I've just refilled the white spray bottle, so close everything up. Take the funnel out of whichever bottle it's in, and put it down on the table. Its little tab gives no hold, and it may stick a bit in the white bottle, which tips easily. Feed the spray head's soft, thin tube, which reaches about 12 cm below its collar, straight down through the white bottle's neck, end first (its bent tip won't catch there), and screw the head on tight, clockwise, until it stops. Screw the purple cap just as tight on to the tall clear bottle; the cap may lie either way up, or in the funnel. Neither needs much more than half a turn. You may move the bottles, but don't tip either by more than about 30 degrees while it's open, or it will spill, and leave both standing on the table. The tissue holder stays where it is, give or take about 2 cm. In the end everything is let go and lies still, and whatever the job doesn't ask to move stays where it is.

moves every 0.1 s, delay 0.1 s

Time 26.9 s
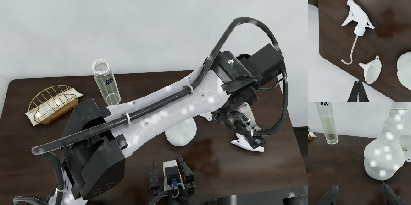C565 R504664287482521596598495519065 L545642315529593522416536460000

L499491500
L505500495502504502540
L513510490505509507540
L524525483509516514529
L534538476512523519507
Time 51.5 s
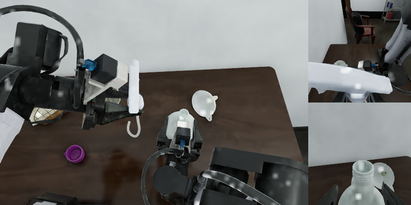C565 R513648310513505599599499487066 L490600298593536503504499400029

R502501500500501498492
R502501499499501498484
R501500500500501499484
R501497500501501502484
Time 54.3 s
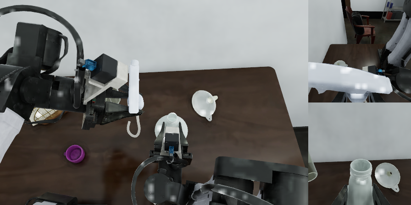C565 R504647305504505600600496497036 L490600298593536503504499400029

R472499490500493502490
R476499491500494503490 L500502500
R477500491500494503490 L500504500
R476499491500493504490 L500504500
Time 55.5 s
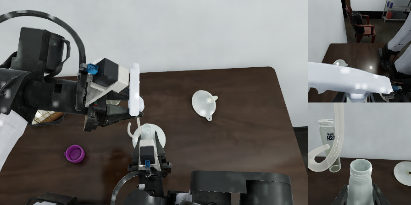C565 R491648299492505600600496508036 L490603298593536503504499400029

R489502497500496502490 L500502500
R490502497499496501490
R490501497499496501490
R490500497500496502490
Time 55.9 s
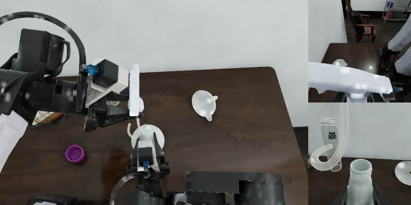C565 R490648299492505600600495508036 L490603298593536503504499400029

R491500497500496503490
R491501497499496502490
R492502497499496501490
R491500497499496502490
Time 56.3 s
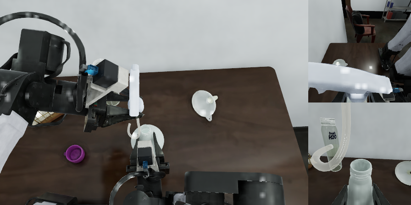C565 R490649299492505600600495508036 L490604298593536503504499400029

R492500497499495502490
R491500497500495503490
R492500497500495502490
R492502497499496500490
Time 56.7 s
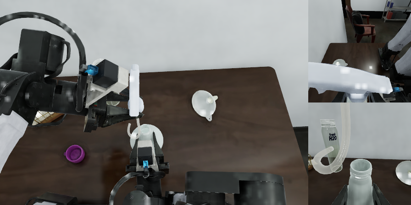C565 R490648299492504600600498508036 L490604298593536503504499400029

R493503497499496499490
R493501497499496502490
R493500497499496502490
R492500497499496503490
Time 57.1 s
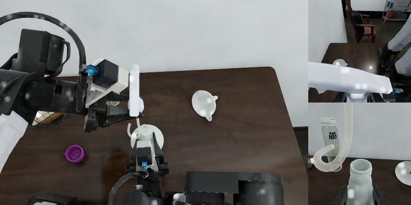C565 R490649299492505600600495508036 L490604298593536503504499400029

R492500497500495503490
R492500497500495502490
R493502497499496500490
R494504497499496498490
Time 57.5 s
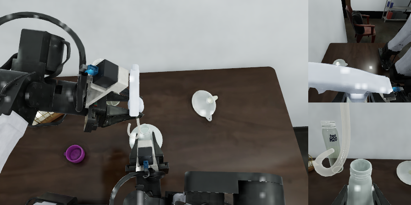C565 R490648299492505600600496508036 L490604298593536503504499400029

R493501497499496502490
R493500497499496502490
R493500497500496502490
R492500497500496502490
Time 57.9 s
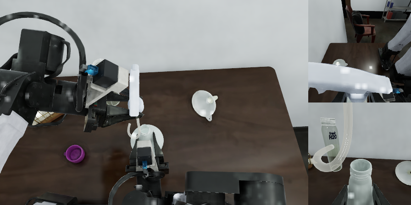C565 R490648299492505600600496508036 L490604298593536503504499400029

R493501497499496501490
R493503497499496500490
R493500497499496502490
R493500497500496502490
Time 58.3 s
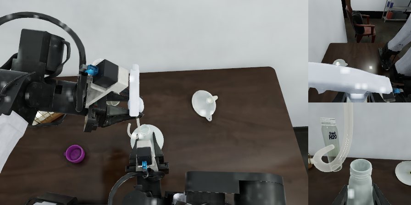C565 R490649299492505600600495508036 L490604298593536503504499400029

R493500497500496502490
R493501497499495501490
R493503497499496500490
R493502497499496501490
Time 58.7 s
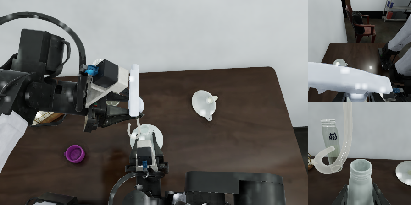C565 R490648299492505600600495508036 L490604298593536503504499400029

R493500497500496503490
R493500497500496503490
R493501497499496501490
R494503497499496499490
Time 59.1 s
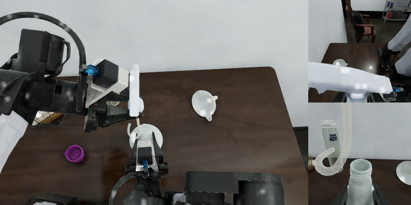C565 R490648299492505600600497508036 L490604298593536503504499400029

R493501497499496502490
R493500497500496502490
R493500497500496503490
R493501497499496502490
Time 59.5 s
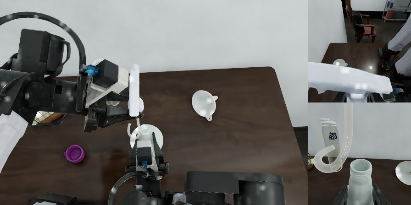C565 R490648299492504600600498508036 L490604298593536503504499400029

R494503497499496500490
R493501497499496502490
R493500497499496502490
R493500497500496502490
